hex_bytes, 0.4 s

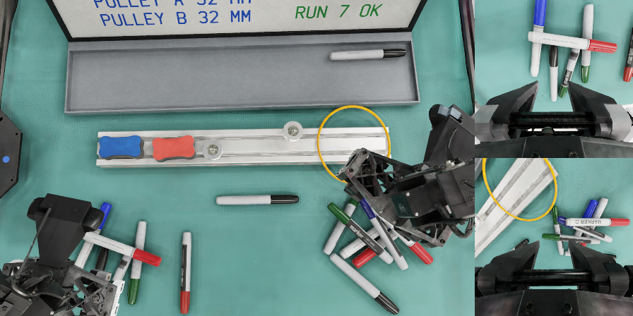R 194 580 51, -7 100 4, 78 8 -62, 46. L -237 617 -69, -1 100 1, 98 2 -20, 45. Camera 681, -1 98 20, 100 1 0

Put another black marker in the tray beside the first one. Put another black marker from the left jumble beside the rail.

5B99DB7F57927E65BD4BF8008008008008008004E8
